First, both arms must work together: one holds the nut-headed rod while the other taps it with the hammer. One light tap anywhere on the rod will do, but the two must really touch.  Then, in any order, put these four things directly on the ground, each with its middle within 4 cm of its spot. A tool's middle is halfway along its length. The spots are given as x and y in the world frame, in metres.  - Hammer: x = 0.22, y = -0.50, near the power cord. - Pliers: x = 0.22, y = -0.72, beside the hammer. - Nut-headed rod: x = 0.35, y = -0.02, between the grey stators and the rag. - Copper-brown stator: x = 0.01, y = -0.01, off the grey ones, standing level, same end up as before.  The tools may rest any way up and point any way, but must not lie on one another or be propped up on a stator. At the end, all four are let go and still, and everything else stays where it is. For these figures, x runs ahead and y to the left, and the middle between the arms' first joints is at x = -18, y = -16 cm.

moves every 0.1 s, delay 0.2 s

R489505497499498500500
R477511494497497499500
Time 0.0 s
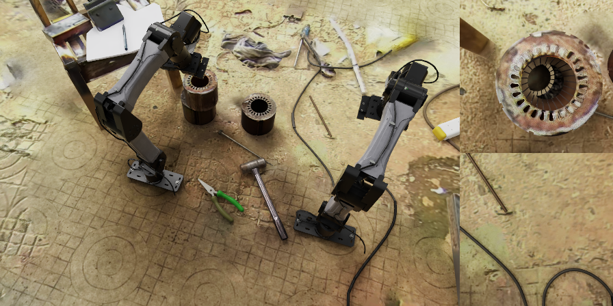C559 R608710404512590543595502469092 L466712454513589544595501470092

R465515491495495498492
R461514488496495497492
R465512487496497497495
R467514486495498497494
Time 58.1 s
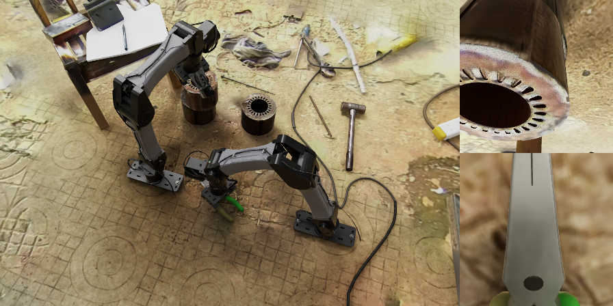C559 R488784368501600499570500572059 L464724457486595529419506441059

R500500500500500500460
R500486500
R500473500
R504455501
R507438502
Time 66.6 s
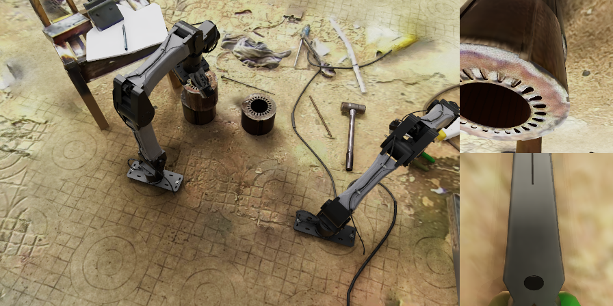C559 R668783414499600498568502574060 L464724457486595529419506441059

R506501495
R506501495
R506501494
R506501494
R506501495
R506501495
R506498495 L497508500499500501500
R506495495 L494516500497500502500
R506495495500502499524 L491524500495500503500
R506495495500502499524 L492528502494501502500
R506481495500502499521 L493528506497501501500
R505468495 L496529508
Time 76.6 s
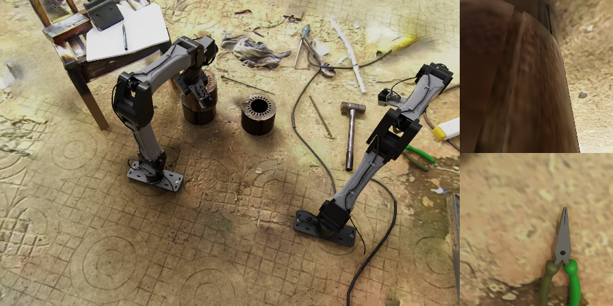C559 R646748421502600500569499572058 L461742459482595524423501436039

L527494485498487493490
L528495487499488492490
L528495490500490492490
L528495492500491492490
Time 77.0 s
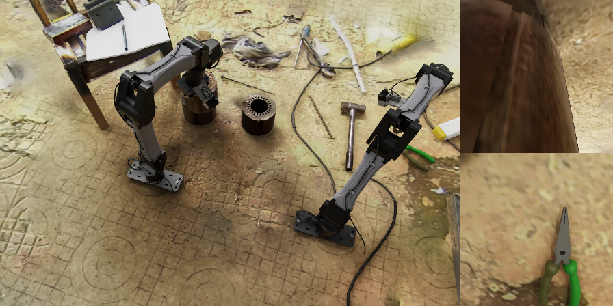C559 R646748421502600500569499572058 L462742455477595520433500425038

L528495493500491492490
L500500500500500500490
L500500500
L495500504
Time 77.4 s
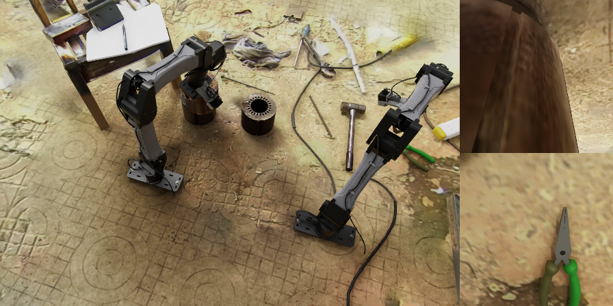C559 R646748421502600500569499572058 L463741453476595518440500420038

L493500505500503500490
L493500505500503500490
L496500503
L500500500501499500490
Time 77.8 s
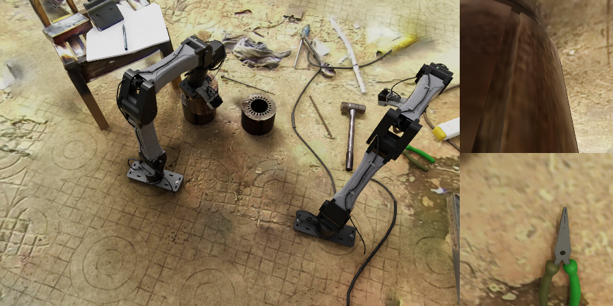C559 R646748421502600500569499572058 L463742453477596517439499421038

L502500499502497500490
L502500499502497500490
L502500499502497500490
L501500500502497500490
L500500500502497500490
L500500500502497500490
L507500499501498498490
L512501498500500497490
L516501497500501495490
L519502497500501494490
L522502496499502493490
L522502497499502493490
L525502495499499493490
L527502494500496493490
L530502493500493493490
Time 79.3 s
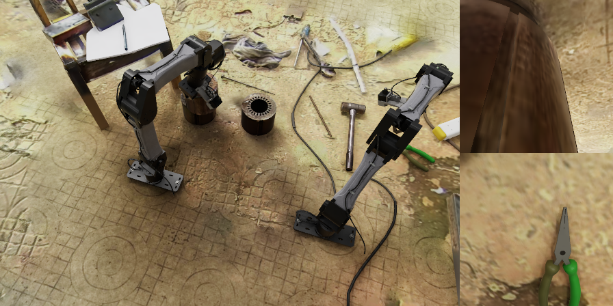C559 R646748421502600500569499572058 L463742453477596516439499421038

L530502494499494493490
L529502496499496492490
L527503497499498492490
L526503499499500492490
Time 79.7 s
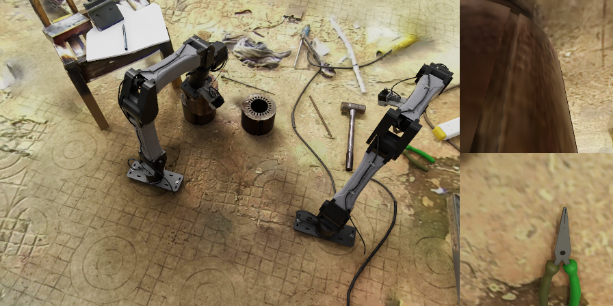C559 R646748421502600500569499572058 L464741452475595515444499417038

L525502500499502492490
L525502500500503493490
L524502501500503493490
L524502501500503493490
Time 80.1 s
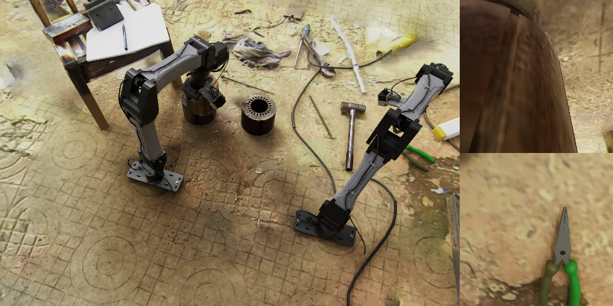C559 R646748421502600500569499572058 L464741451475596514447499415038

L524502501500504493490
L520506498497503494490
L518510496496502495490
L516512495494502496490
L515512495494502496490
L514514493493501497490
L512517492492501497490
L510519491491500498490
L509521489490500499490
L507522488489500499490
L507522489490500499490
L507522489490500500490
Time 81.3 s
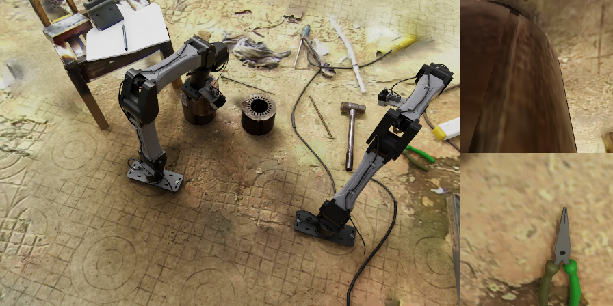C559 R646748421502600500569499572058 L465741451476596514448499415037

L507522489490501500490
L507522489490501500490
L507522489490501500490
L507522489490501500490
L507522489490501500490
L507521489490501500490
L507521489490500500490
L507521489490500500490
L507521489490501500490
L507521489490501500490
L507522489490501500490
L507521489490500500490
L503521487489500501490
L500521485488500503490
L497521483487500504490
L497521483487500504490
L494520481486499505490
L492520480485499506490
L490520478485499507490
L488520476484499508490
L489520476484499508490
L489520477484500508490
L489520477484500508490
L489520477484500508490
L489520477484499508490
L489520477484499507490
L489519477485499507490
L489519477485499507490
L489519477485499507490
L489519477485499507490
L489519477485499507490
L490519478485499507490
L489519478485500508490
L489518479486500508490
R487497504 L489518479486500508490
R474495507 L489518479486499508490
R460492510502500502500 L489518479486499508490
R452490511503501503500 L489518479486500508490
R453488512505503503500 L489518479486500508490
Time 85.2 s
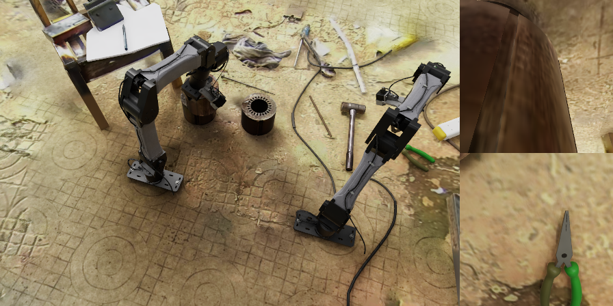C559 R643748422502600499569499573058 L465741451476596514448499415037

R468493510505504503500 L489518479485500508490
R467495511505504505500 L491515482488500507490
R463496512506505506500 L493512485491500506490
R455495514506505507500 L494509488493500505490
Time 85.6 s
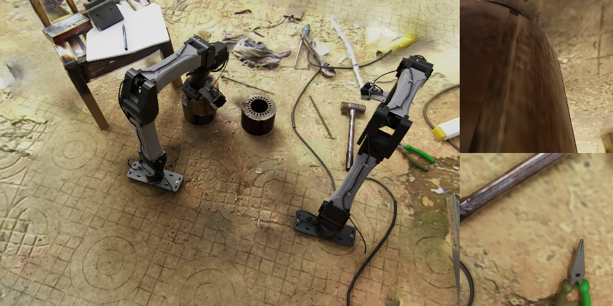C559 R631744425501600500569499573058 L465741451476596514448499415037

R461494512506503506500 L494509488493500505490
R461493513507504506500 L496506491496500504490
R460494512507505507500 L498504494498501503490
R454494514507505508500 L499501498501501502490
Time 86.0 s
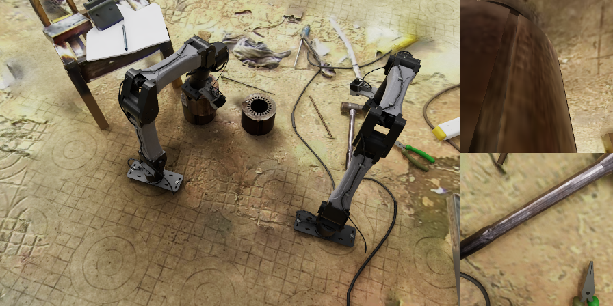C559 R621743428499600503570499572058 L465741451476596514448499415037

R461494513507504507500 L499501498
R460494513507504507500 L499501498501501502525
R459494513507505508500 L499501498501501502525
R454493514507505509500 L499501498501501502523
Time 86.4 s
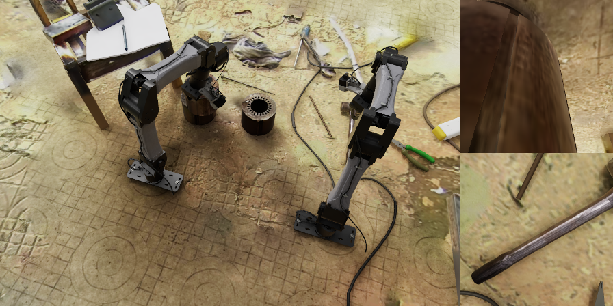C559 R608740431495600508572498570058 L465741451476596514448499415038

R461495513506504508500 L499501497
R461494512506504508500 L499502497499502498500
R460494513507505509500 L500501498499503495500
R453493514507505510500 L501500499498504492500
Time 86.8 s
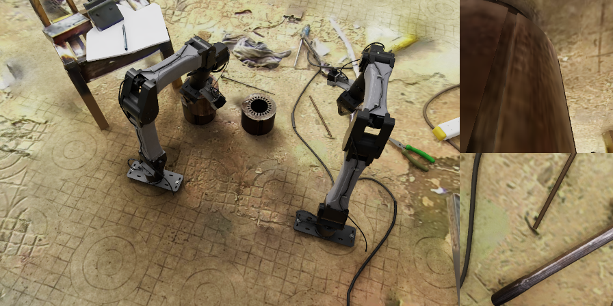C559 R597738434491599511574499568058 L464742451475596515447499415061

R460493512507504509500 L502500498498505493500
R460493513507504509500 L503502498497505492500
R459493513507505509500 L504503497496506491500
R454492515507505510500 L504503497495507489500
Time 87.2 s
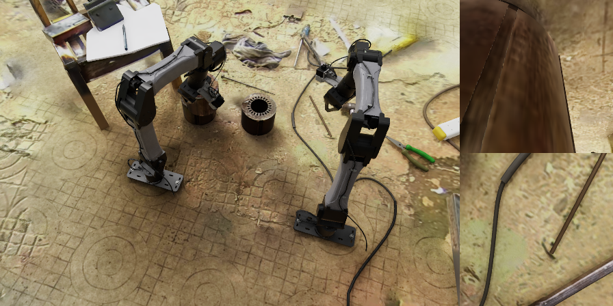C559 R586736436486598515576500566058 L464741451478596517445502417061

R460493513507504509500 L505502497496506490500
R461492513507504509500 L506502497496507490500
R460491514507505510500 L507502497495507489500
R453490516508505511500 L506502497495508488500
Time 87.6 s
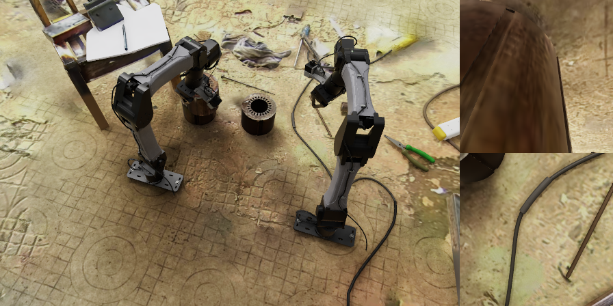C559 R575735439483597519577501564058 L463741451484598516442504419061

R460491513507503510500 L506502497495506490500
R460490514507504510500 L507502496495507489500
R460488515508505510500 L508502497495508489500
R453487517509505511500 L507502497495508488500
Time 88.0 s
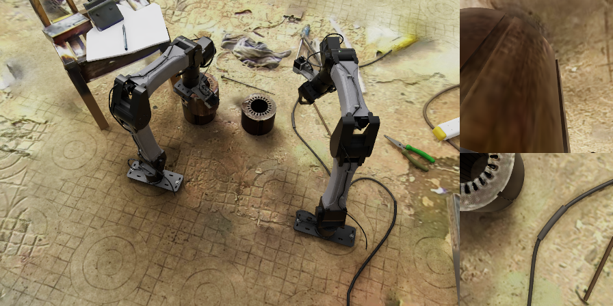C559 R563733442478595524579503561058 L463741451492599513438506421061

R460488515508503509500 L508501497496507489500
R460487516508503510500 L508501496496508489500
R459485518508504510500 L509501496495508488500
R453483521509504511500 L508501496495509487500
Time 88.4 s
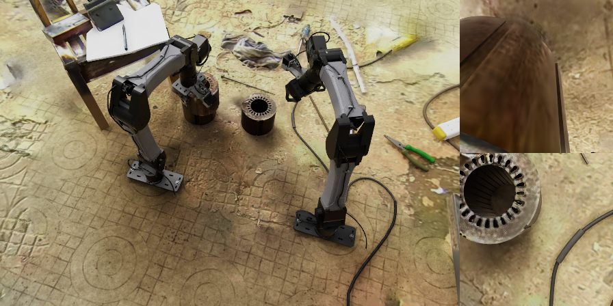C559 R552732444474593527581505559058 L463742451499599510435507424061

R459485520509503510500 L508500497496507489500
R460488522508503510500 L509500496496508489500
R459492524507504510500 L509500496495508488500
R452491526508504511500 L508500496495509487500
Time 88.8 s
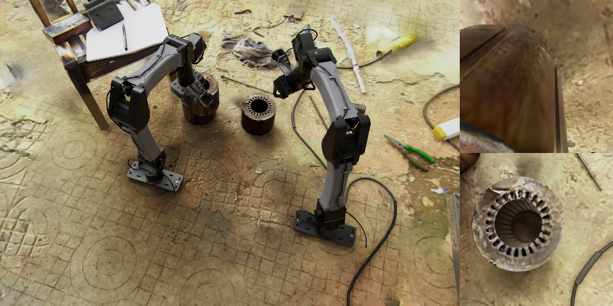C559 R541728446470590533582507557058 L463742451506600507432509427061

R458494523507502509500 L508500496496507489500
R459495524506503508500 L509500496497506491500
R459493526507504508500 L509500496497504493500
R453492528508504509500 L508500497498503494500
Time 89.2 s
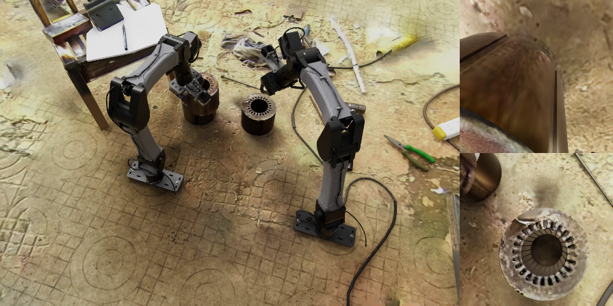C559 R530725448464586536582511556058 L463742451513599504429512431061

R460495523507503508500 L507500497498502494500
R460496524506503507500 L506500497498502494500
R459496526506504508500 L506500497498502494500
R453495528507504508500 L506500497498502495500
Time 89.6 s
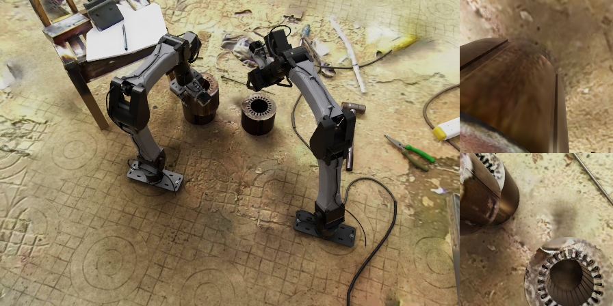C559 R518723452460583539583514555058 L464742451514599503428512432061

R460498521506503507500 L506500497498502495500
R460501522506503506500 L506500497498501495500
R463502523506504506500 L506500497498501495500
R461503526507504506500 L506500497498501495500
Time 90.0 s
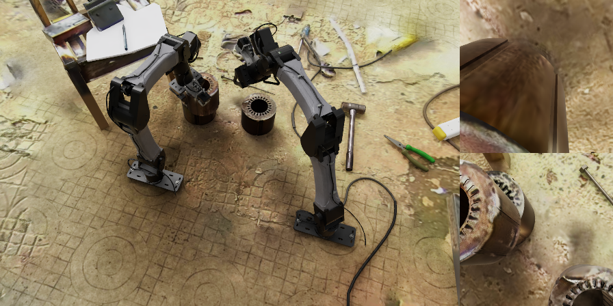C559 R507722455457580542583517553058 L464742451514599503428513432061

R462505522506503506500 L506500497498501495500
R471504519506502505500 L506500497498501495500
R476504519506502505500 L505500498498501496500
R480504519505502504500 L504500498499501497500
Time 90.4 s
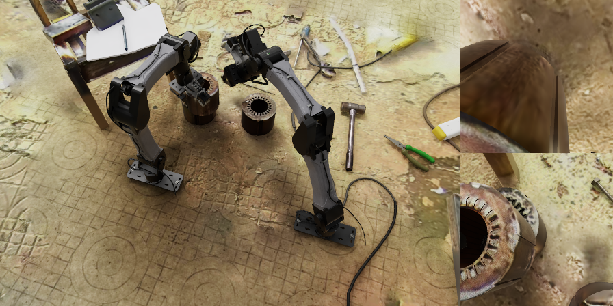C559 R498724458456578544583518552058 L464742451515599502428513432061

R479504519505502504500 L503499499
R479506517505501504500
R481508514504501503500
R481508514505501503500
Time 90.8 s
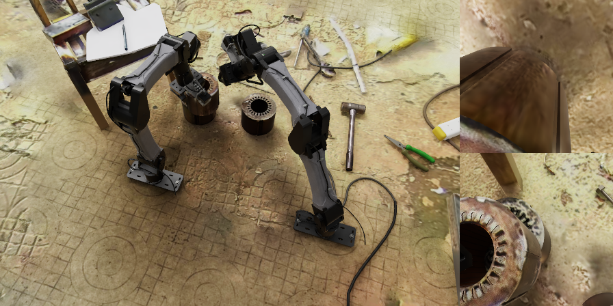C559 R494724460455577546584519551058 L465742450518598501428514432061

R481509515505501503500
R481509516505501503500
R484508515504500502500
R486508514504500502500
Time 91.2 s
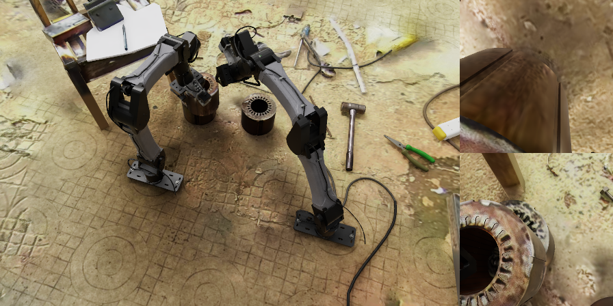C559 R492725460455576546584519551058 L465742450518598501428514432061

R489505513504500502500
R490503511504500502500
R490503511504500502500
R490503511504500502500
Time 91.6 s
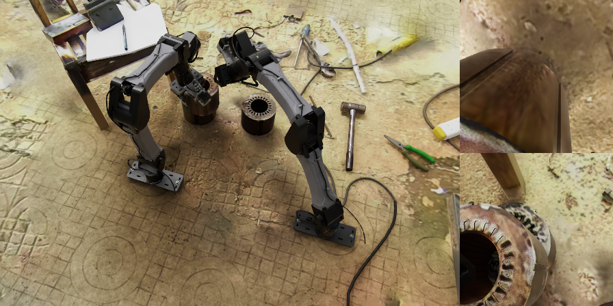C559 R491726461455576547584519551058 L465742450519598501428514432061

R490503511504500502500
R490503511504500502500
R490503510504500502500
R492501508503500502500
R495498505502500502500
R497497504
R498497504
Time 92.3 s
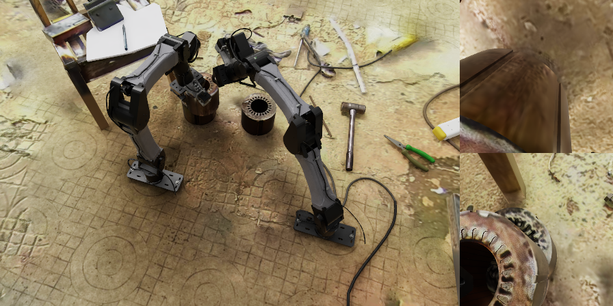C559 R489728463454575548584519551058 L465742450519598501428514432061

R498498503
R498499503
R498499503
R498499503
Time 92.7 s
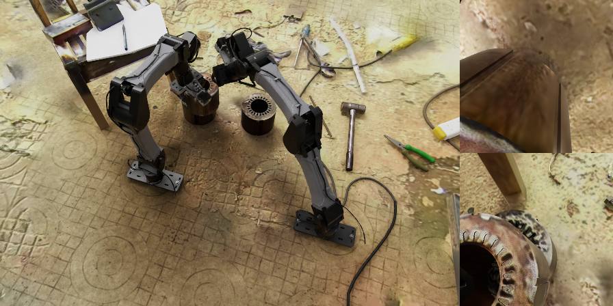C559 R489727463454575548584519551058 L465742450519598501428514432061

R499499502
R499499502
R499499502
R499499502
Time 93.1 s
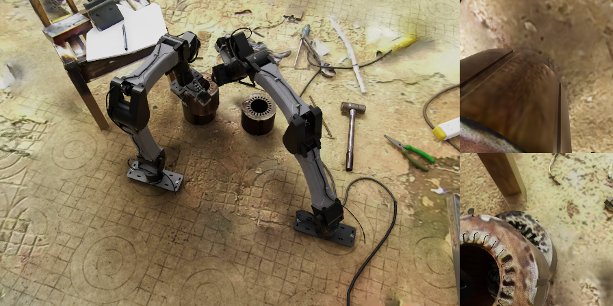C559 R489727463454574548584519551058 L465742450519598501428514432061

R499499502
R499499502
R499499502
R499499502
R492503502 L500500500500500500460
R486506503 L500500500500500500460
R480511505501500501500 L499500500500500500460
R478515505502500501500 L499500499499501500460
R483516507 L499500499499501500460
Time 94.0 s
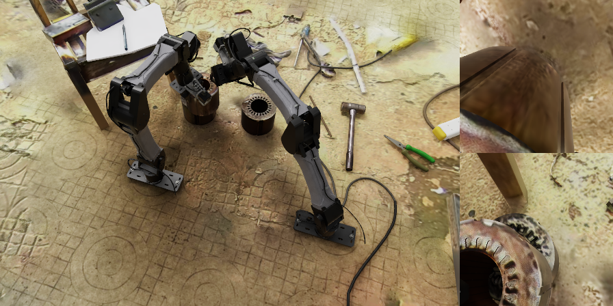C559 R486728464453574549584519551058 L466742451519598502428515432041

R488514509 L500500498499501500460
R492514510
R494514509
R495510508
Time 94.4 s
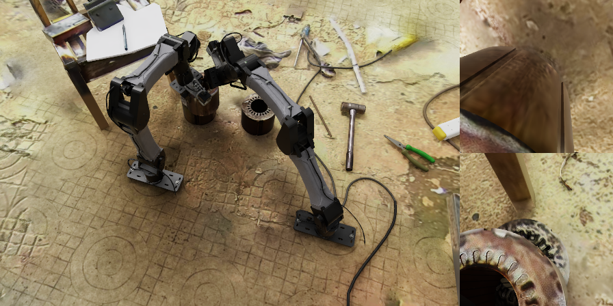C559 R481732465453573549583519552058 L466742451519598502428515432041

R495505507
R495502507
R495503506
R495504506500501501500
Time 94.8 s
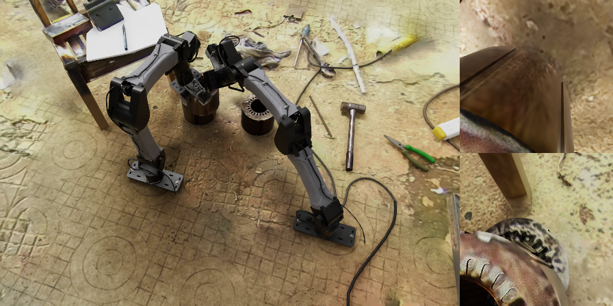C559 R480737466454574548584518552058 L466742451519598502428515432041

R496504505
R497504503
R501506498
R502506498
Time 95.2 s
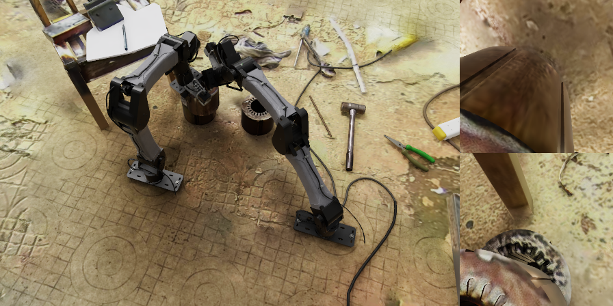C559 R478737469452572550583519552058 L466742451519598502428515432041

R502505498
R502506498
R502505498
R502505498
R502505498
R502506498
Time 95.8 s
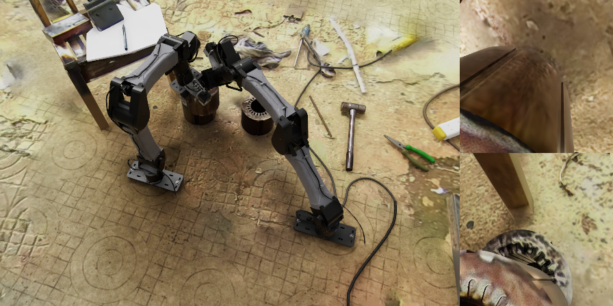C559 R478737469452572550583519552058 L466742451519598502428515432041

R502506498
R502505498
R502505498
R502505498
R502505498
R502505498
R502505498
R502505498
R502505498
R502506498
R502505498
R502505498
R502505498
R502505498
R502505498
R502505498
R502505498
R502505498
R502505498
R503508498
R504510497
R504510497
R503502497
R504501497
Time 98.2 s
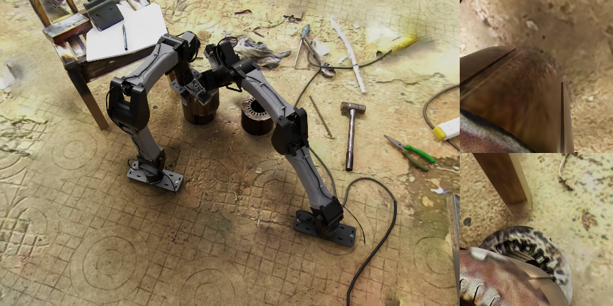C559 R478739469453573549584520551058 L466742451519598502428515432041

R504501497
R504501497500500499460
R504501497500500498460
R507502499500500497460
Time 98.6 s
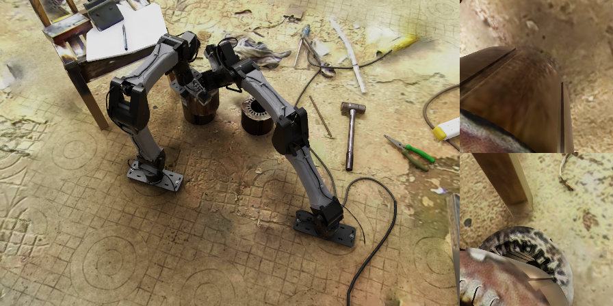C559 R478739469452573549584520551054 L465742451519598502428515432041

R507502499500500498460
R507502499500500498460
R507502499
R507502499
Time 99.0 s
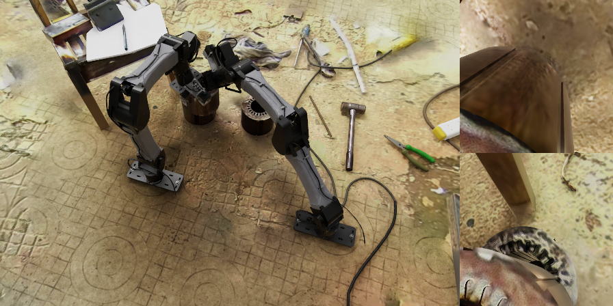C559 R477739468452573549584520551049 L465742451519598502428515432041

R507502499
R507502499
R507502499
R507502499
R507502499
R507502499
R505489503503500501490 L502496501501500498490
R503479506506501503490 L504493502503500497490
R501472508508501504490 L506491503504501496490
R500471508508501504490 L506490503504501496490
R500465510510501506490 L507488504504500495490
R499460512511501507490 L507487505505500494490
R498456514512501508490 L508486506505500494490
R497453514513501509490 L509485506506500494490
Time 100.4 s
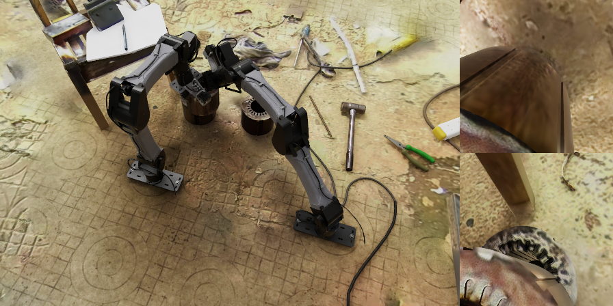C559 R477739468452573550584520551049 L465742451519598502428515433041

R496450515514501509490 L510484506506500493490
R495448516515501510490 L510483507507500493490
R495445516516501511490 L510482508507499492490
R494442518516502512490 L511481508507499492490
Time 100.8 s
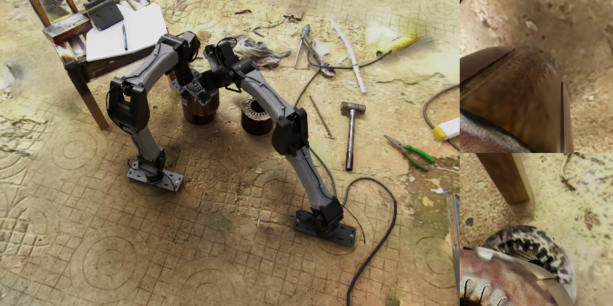C559 R477739468453573549584520551049 L465742451519598502427515433041

R494441518517502512490 L511481508507499492490
R494441518517502512490 L511481508507500492490
R494441518517502513490 L511481508507499492490
R494441518517502513490 L511481508507499492490
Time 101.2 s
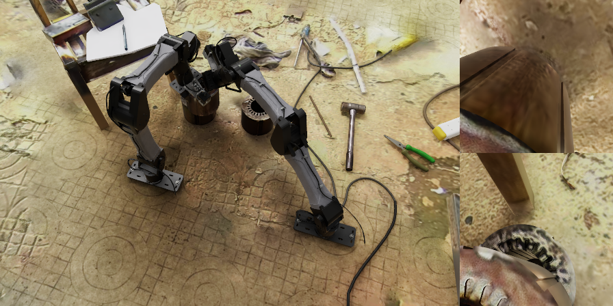C559 R478739468453574549584519551048 L465742451519598502427515433041

R494441518517502513490 L511481508507500492490
R494441518517502513490 L511481508507499492490
R494441518517502513490 L511481508507499492490
R493442517517502513490 L511481508507500492490
R492442516517502513490 L511481508507499492490
R492443516516502512490 L511481508507500492490
R492443516516502512490 L511481508507500492490
R492443516516502512490 L511481508507499492490
R490443517517501513490 L512481508507498492490
R490443517517501514490 L512481508507497492490
R490444517517501514490 L511481508507497492490
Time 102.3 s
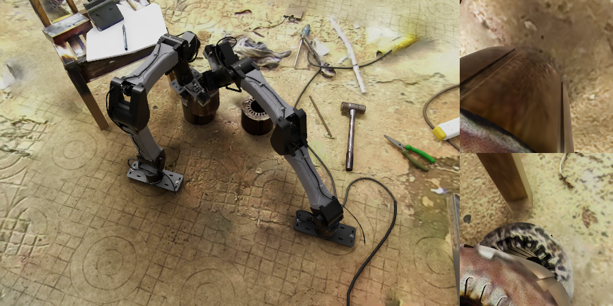C559 R478739468454574549584518551047 L465742451519598502426515435041

R490444517517501514490 L510481508507497492490
R490444517517501514490 L510481508507497492490
R492442518517502513490 L513478510508498490490
R494440520518502513490 L515476511509499489490
R496438521518503512490 L518474512510499488490
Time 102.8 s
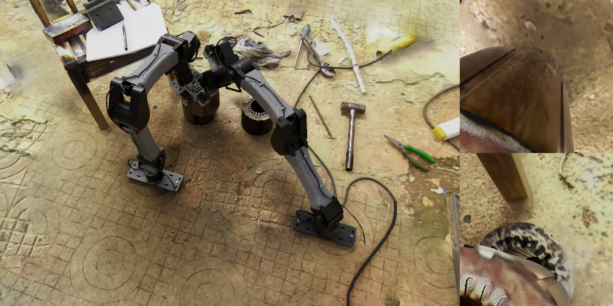C559 R478739468454574549584518551047 L465742451519598502426515435041

R498435522518504512490 L520472513511500487490
R498435522519504512490 L520472513511500487490
R497436523519504513490 L519472513511499487490
R496436523519504514490 L519472513511498487490
R496436523519504514490 L518472512510498487490
R496436523519504514490 L519472512510498487490
